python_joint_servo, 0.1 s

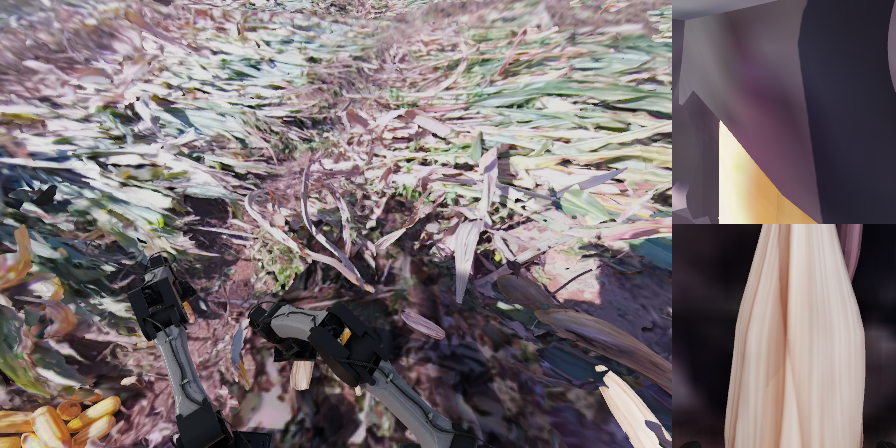R joints 59 149 111 -58 13 59, 261 114 81, 12 -21 -97, -1 -98 21, 82. L joints 37 170 136 -42 -4 -17, 447 604 6, 14 19 -97, 81 -59 0, 82. Camera -113 -19 1023, 70 5 -71, 6 -100 -1
right.servo_j([1.025, 2.601, 1.937, -1.013, 0.222, 1.030])
right.gripper.move(0.082)
left.servo_j([0.652, 2.969, 2.369, -0.731, -0.065, -0.294])
left.gripper.move(0.082)

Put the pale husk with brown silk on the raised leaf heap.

right.gripper.move(0.073)
left.servo_j([0.651, 2.974, 2.380, -0.737, -0.065, -0.295])
left.gripper.move(0.074)
